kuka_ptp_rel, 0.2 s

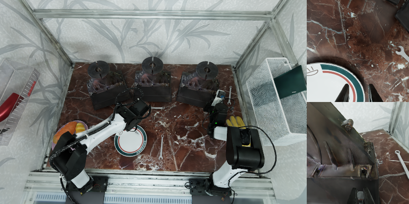R joints -5 108 37 51 5 6, 460 -357 82, 92 -16 -35, -20 -98 -7, 10. L joints -40 106 75 -48 -18 -81, 316 99 77, 31 10 -94, 66 -74 14, 27. Camera 28 -32 927, 43 2 -90, 3 -100 -1

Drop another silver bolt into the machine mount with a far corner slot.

R: PTP_REL {A1 -0.69, A2 2.04, A3 0.22, A4 2.24, A5 -0.93, A6 -0.46}
R: GRIP(0.0)
L: PTP_REL {A1 -0.04, A2 1.35, A3 1.11, A4 -1.73, A5 3.21, A6 -2.32}
L: GRIP(28.0)
